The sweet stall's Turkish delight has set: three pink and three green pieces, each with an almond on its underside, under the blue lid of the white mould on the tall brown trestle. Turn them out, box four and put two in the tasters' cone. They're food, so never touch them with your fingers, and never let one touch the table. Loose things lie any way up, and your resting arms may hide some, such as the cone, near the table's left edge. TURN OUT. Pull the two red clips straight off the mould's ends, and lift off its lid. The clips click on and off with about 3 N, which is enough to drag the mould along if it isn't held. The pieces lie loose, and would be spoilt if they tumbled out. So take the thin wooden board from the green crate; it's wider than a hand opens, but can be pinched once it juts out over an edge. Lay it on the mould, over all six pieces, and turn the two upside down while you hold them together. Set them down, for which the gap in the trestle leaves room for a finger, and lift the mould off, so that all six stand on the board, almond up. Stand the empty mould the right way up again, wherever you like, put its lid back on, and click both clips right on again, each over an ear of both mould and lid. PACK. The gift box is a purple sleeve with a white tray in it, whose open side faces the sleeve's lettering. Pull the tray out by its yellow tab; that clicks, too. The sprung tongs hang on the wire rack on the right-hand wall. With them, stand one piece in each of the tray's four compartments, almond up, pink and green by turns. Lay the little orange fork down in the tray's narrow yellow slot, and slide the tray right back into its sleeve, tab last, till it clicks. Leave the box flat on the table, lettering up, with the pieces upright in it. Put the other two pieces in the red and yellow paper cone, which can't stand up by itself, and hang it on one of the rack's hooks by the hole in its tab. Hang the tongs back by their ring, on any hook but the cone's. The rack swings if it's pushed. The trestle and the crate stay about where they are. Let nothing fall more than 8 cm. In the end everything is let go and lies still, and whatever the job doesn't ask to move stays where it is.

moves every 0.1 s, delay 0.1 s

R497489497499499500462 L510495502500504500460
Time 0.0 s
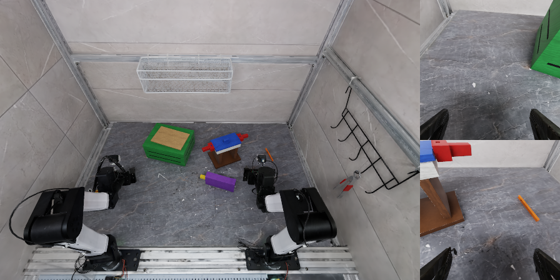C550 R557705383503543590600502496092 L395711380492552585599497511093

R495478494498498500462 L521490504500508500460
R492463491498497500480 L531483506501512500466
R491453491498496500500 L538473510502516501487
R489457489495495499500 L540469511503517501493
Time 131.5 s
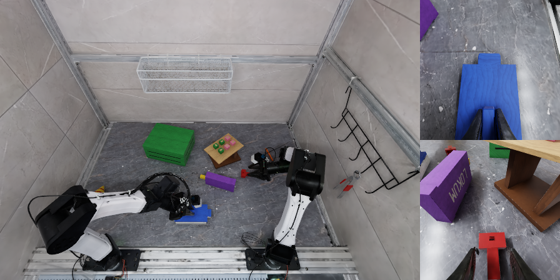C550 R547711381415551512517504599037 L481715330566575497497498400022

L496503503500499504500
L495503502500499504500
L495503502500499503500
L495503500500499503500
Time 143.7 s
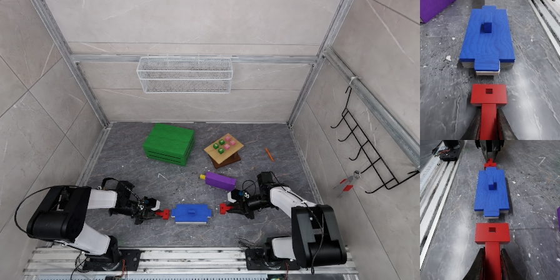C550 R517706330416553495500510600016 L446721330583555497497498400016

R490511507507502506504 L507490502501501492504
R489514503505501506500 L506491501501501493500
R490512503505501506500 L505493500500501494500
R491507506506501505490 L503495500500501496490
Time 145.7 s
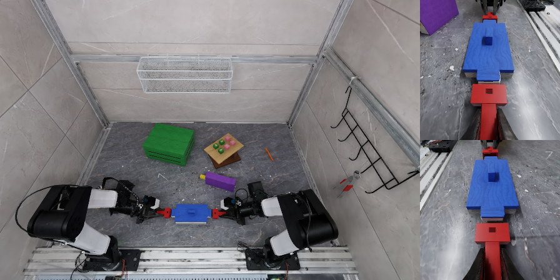C550 R510718330413550498501505600016 L448719330587549496497499400016

R499497501501500501504
hold
hold
R500500499500500501490
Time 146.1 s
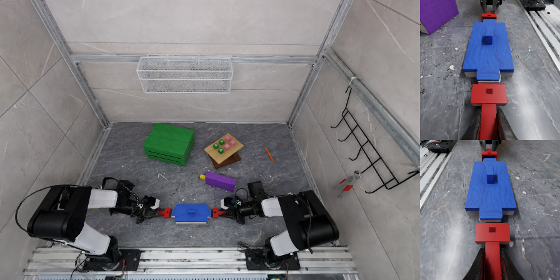C550 R510717330413549499501504600016 L448719330587549497497499400016

hold
R498498499499499499504 L503500502501500501490
R495496501499499497500 L505500503501499503490
R496496501500499497500 L505500503
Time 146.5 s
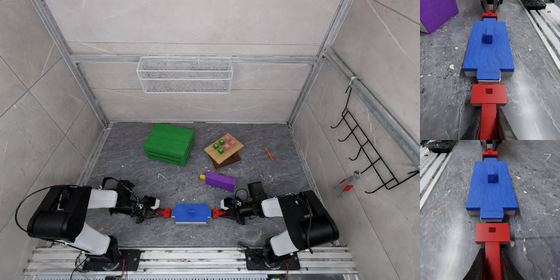C550 R510717329413549499501504600016 L448719330587550497497499400016

R498497504500500497490 L503501503500498502504
R501500506500502497490 L501503500
R501501506500502497504 L500503499498499500490
R501501506500502497500 L500503497
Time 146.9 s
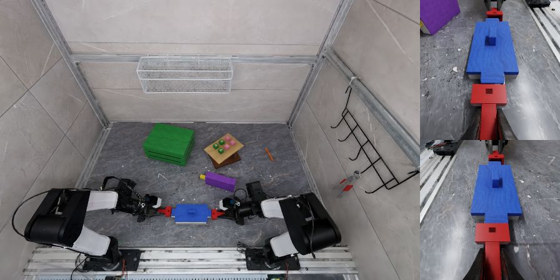C550 R509716329413549497499505600016 L449718331586552498497501400016

R501501506501501497500 L500503497
R501501505501501497490 L500503497
R501500504 L500503497
R501501501500500499504 L500502497
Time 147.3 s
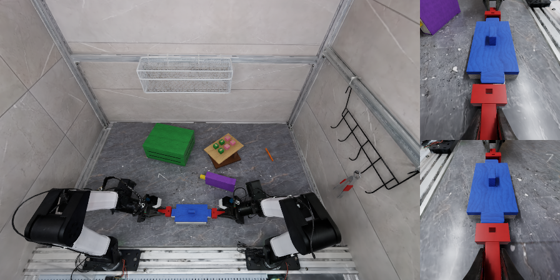C550 R509716330414551498500505600016 L449718331586552498498501400016

L500501498
hold
R497500500501500500490 L503500500
R495500500 L505500499
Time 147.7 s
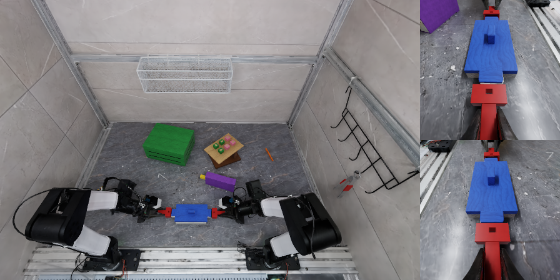C550 R509716330415552498501505600016 L449719331586552498498499400016

R493500501501500500504 L507499499
R493500501 L508499500
R495500501 L506498502
R497499501501501502490 L503498502
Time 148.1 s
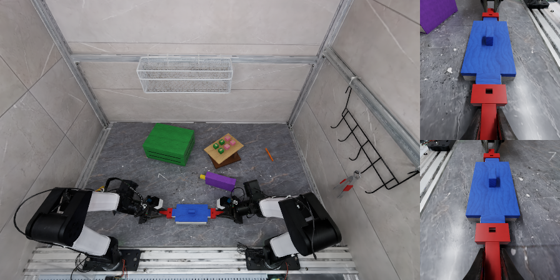C550 R507716330415553498500504600016 L451719330586551497497498400016

R498499500 L501499502
R498499500501500502504 L501499502
R498499500 L501499502
R498499500 L501499502
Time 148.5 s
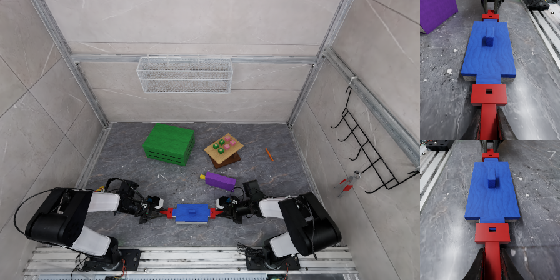C550 R507716330415553498501505600016 L451719330586551497498497400016

R498499500501500502490 L501499502
R498498500
R499499499500500501504
R500500498
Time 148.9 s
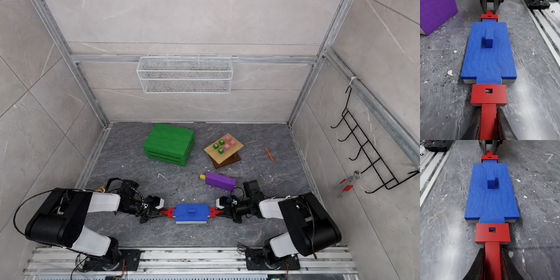C550 R507716331415552500501503600016 L452719330586551497497499400016

R500500497
R500500497499499500490
R500500498
R497500498499499500504 L503499500
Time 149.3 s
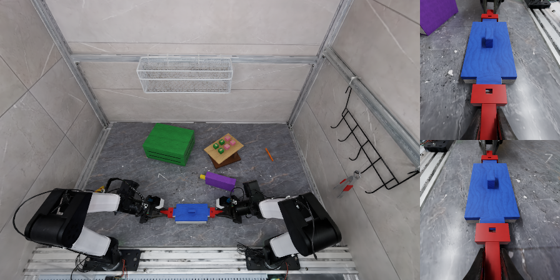C550 R507716331415552500501503600016 L452719330586552497498499400016

R495500499 L506499500
R492499500 L509499500
R491499502500499499490 L510499500500499500490
R494499505 L507499501
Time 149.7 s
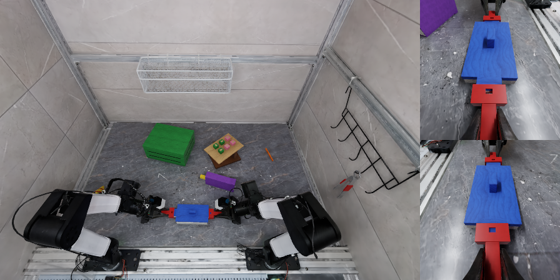C550 R505716329415552497500505600016 L453719330585552498498499400016

R493498506501500499504 L507499501500499500504
R492498508 L508499502
R493498508 L508499502500499500490
R493498508502500499490 L507499502
